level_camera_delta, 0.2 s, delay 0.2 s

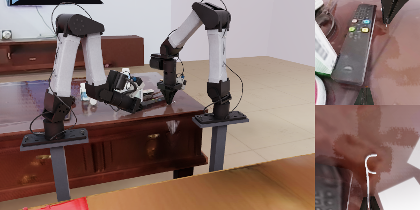R 55 411 1182, 0 100 0, 77 0 -64, 6. L -72 411 1103, 59 49 64, 73 0 -68, 2. Camera 424, 0 34 94, 100 0 0

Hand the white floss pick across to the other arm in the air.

R502468498499500499495 L479470477486501513498
